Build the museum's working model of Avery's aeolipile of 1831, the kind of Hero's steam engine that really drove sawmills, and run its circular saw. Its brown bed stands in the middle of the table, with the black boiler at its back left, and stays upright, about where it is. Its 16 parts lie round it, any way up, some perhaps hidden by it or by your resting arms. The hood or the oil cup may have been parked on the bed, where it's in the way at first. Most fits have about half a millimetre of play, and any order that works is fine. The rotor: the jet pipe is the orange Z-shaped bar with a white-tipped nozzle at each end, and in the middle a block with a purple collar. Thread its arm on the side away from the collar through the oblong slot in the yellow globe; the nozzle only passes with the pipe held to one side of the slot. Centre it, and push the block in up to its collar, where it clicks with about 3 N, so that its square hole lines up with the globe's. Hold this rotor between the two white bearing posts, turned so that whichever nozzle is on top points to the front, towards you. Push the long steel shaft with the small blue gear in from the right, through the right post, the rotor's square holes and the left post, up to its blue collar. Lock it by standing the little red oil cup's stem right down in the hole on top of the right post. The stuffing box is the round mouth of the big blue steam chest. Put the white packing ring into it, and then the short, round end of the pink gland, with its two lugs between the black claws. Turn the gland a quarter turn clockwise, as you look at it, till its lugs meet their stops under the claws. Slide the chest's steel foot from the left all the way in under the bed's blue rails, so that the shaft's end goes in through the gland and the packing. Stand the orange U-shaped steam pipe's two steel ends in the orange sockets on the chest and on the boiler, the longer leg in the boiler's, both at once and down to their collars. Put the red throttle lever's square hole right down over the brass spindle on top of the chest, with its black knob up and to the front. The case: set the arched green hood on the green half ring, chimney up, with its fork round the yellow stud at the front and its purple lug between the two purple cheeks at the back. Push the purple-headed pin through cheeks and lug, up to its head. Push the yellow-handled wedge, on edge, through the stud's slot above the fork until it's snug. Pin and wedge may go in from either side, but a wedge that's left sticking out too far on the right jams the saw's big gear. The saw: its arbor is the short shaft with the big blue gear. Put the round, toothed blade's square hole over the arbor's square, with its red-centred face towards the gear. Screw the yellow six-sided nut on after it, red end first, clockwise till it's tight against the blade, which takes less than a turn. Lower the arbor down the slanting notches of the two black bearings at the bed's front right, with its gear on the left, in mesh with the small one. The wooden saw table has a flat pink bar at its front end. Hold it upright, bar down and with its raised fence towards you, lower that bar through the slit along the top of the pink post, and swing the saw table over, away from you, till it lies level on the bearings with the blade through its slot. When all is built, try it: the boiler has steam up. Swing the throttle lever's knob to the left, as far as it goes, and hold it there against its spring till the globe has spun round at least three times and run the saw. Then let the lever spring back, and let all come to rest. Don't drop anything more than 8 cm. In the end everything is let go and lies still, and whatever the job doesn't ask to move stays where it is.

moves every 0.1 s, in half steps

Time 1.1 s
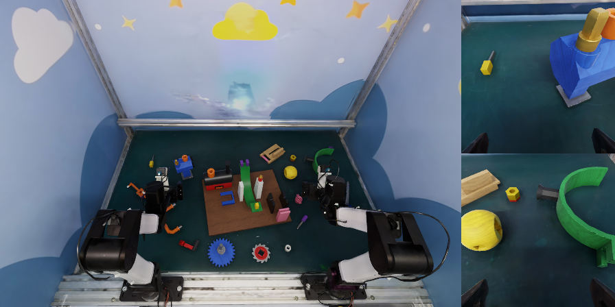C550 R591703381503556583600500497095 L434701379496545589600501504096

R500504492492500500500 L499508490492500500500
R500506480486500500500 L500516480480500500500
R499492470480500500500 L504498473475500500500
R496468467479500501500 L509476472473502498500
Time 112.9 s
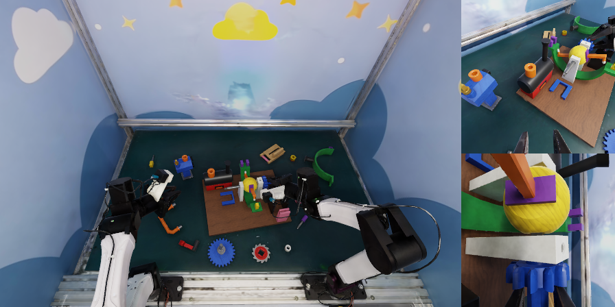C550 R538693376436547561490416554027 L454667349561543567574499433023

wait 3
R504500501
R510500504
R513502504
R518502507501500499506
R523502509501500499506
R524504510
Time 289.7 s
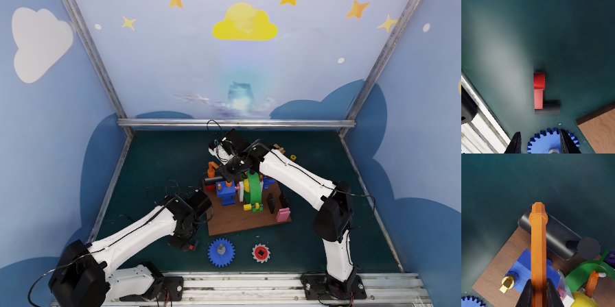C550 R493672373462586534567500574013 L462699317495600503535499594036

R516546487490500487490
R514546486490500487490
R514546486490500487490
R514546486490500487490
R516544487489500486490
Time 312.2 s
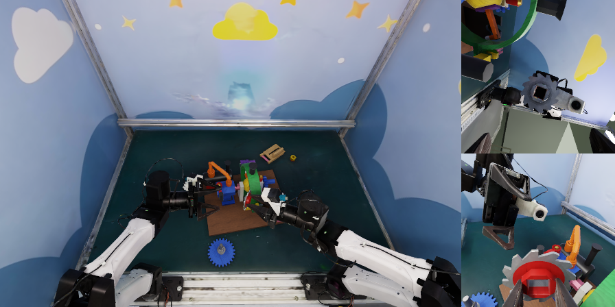C550 R515660337409510541539487591029 L493659337599511511508404525092

R496440504524498519490 L569432493510506501500
R497450503520498514490 L550452499510502499500
R497458503515500513490 L534464506509498497500
R499462504514500511490 L517466511511494494500
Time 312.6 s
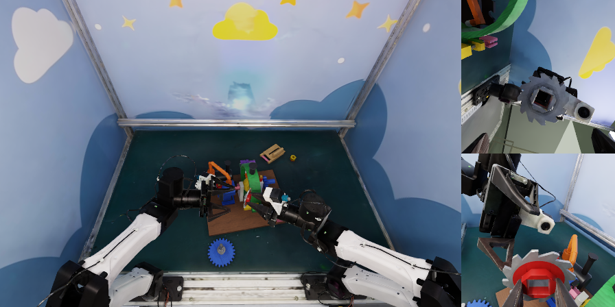C550 R514657337409505540539484591029 L501657336599514507512404527095

R499466504513500510490 L507462513514494494500
R499474504510500507490 L504456510516496493500
R499482501506500506490 L501456507518498493500
R499488501 L503456506517500492500
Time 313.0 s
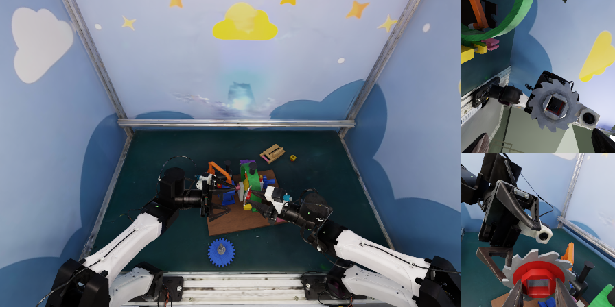C550 R514654338409500541540481590029 L501657336599514508512405528095

R499492501 L503456506517500492500
L501458504516500493500
L500468503513500496500
L500482500509500497500
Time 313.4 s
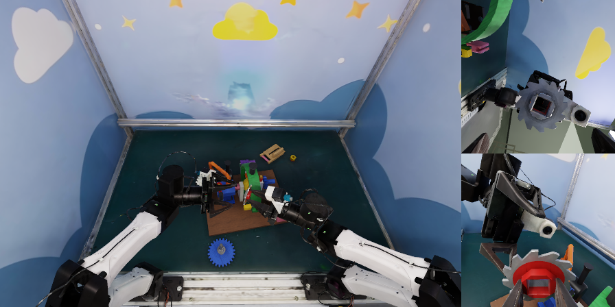C550 R514653338409500541540481590029 L502653337599511509509403522095

L499492499
hold
hold
hold
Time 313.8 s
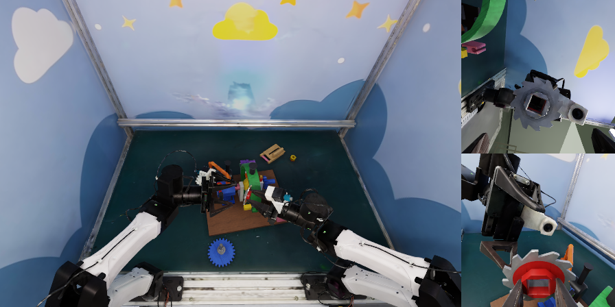C550 R514653338409499541540481590029 L502652337599510509508402520095

hold
hold
hold
hold
hold
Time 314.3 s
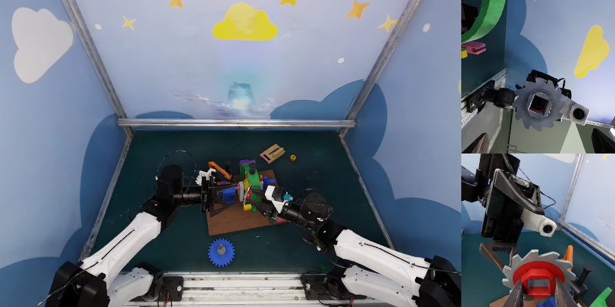C550 R514653338409499541540481590029 L502652337599510509508402520095

hold
hold
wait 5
L504502501500498500500
L508500506500496500500
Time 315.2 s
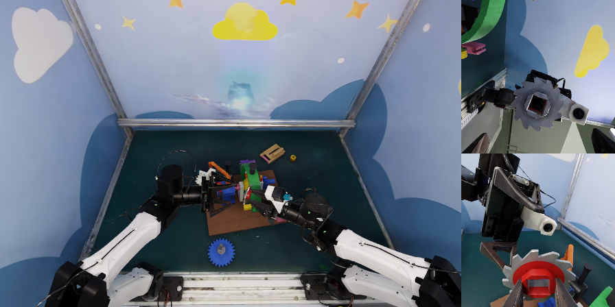C550 R514653338409500541540481590029 L502652337599511509509402520095

L518500510
L528500512500494500500
L537502512499496499500
L538500513
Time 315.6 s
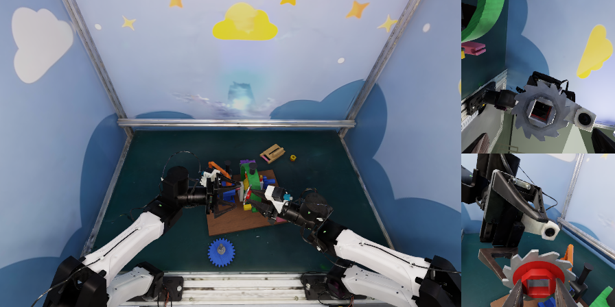C550 R514653338409500541540481590029 L506653337599512509510402520095

L535498513497498497500
L524492513
L521488513
L520484511
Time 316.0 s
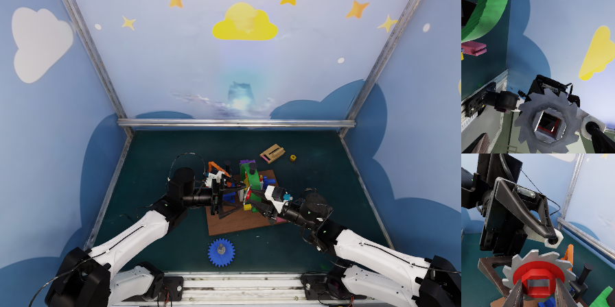C550 R514653338409500541540481590029 L510655337599512509510403521095

L524484510500500497500
L523486511
L521488513
L520490511
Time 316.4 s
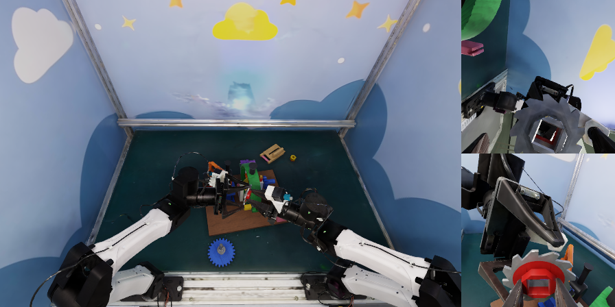C550 R514653338409500541540481590029 L512655337599513508511403521095

L515490510
L511486509
L507484510
L507484510
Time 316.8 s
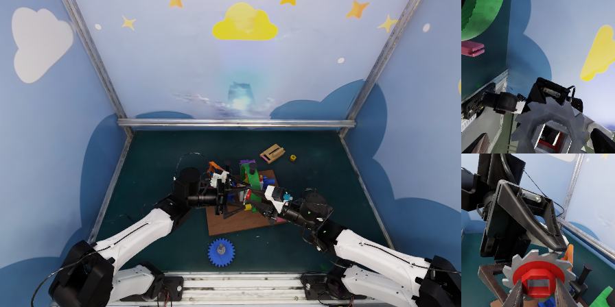C550 R514653338409500541540481590029 L513655337599513508511403521095

L508484509
L508484509
L506486506
L503492506
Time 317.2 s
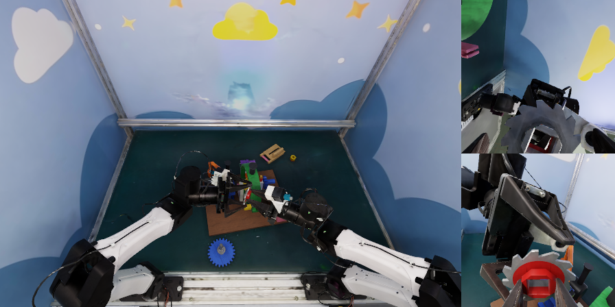C550 R514653338409500541540481590029 L514653338599511509509403521095

L501498501
hold
hold
hold
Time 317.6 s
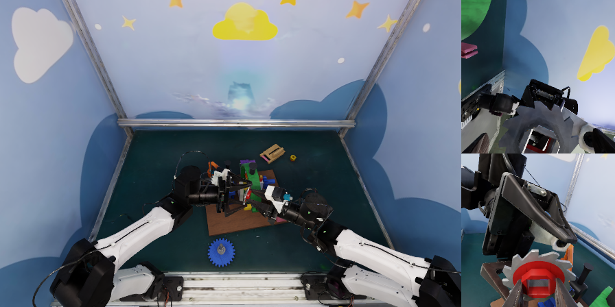C550 R514653338409500541540481590029 L514653338599511509509403521095

L500502500500500500460
L500502500500500500460
L500502500500500500477
L500500500500500500487
